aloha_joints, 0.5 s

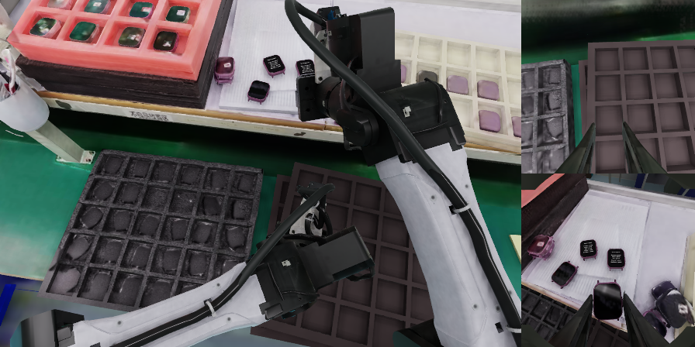R joints 26 123 138 -58 5 4, 515 -65 305, 70 25 -67, 34 -94 0, 39. L joints -61 118 102 -51 -26 -47, 304 -86 139, 56 -10 -82, -14 -99 2, 33. Camera 170 -23 699, 40 6 -92, 14 -99 0
[-1.058, 2.065, 1.780, -0.884, -0.446, -0.821, 0.36, 0.455, 2.149, 2.416, -1.004, 0.091, 0.072, 0.42]

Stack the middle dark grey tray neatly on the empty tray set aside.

[-1.108, 2.193, 1.885, -0.911, -0.495, -0.897, 0.35, 0.460, 2.249, 2.528, -1.079, 0.107, 0.097, 0.00]
